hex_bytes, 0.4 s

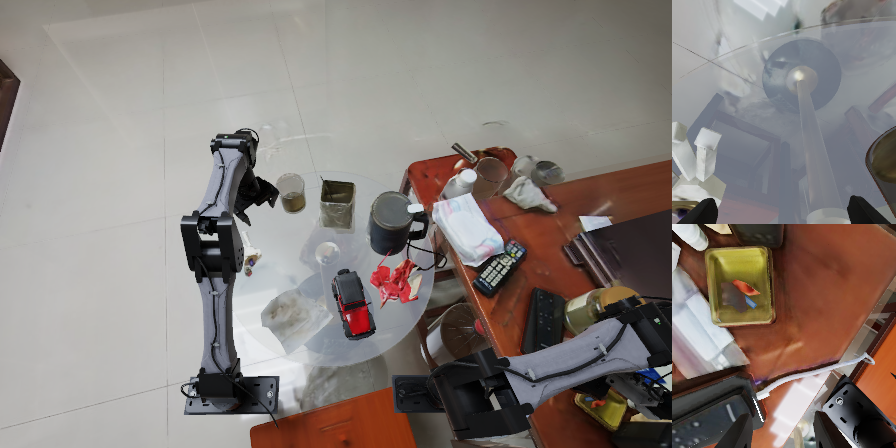R 468 695 59, 23 94 -24, -70 -1 -72, 40. L -202 834 496, 11 99 -11, 71 0 71, 82. Camera 898, 2 87 48, 100 -2 0

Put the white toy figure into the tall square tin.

80080080080080080094685F61D82082A8169671FB
